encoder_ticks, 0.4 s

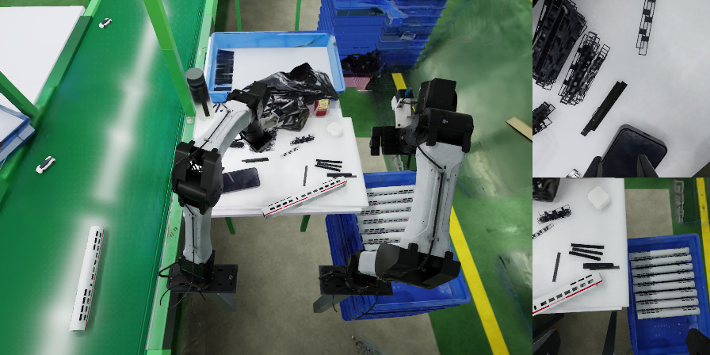R joints -13 76 98 -83 -6 -12, 273 -280 312, 50 -1 -87, 0 -100 2, 95. L joints -21 115 103 -68 3 27, 394 66 127, 14 -12 -98, -74 -67 -3, 27. Camera -172 25 921, 49 2 -87, 1 -100 -1
1896,2910,3167,1100,1985,1907,95,1806,3359,3224,1270,2087,2350,27

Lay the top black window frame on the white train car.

1896,2910,3167,1100,1985,1907,95,1745,3561,3405,1246,2084,2380,26
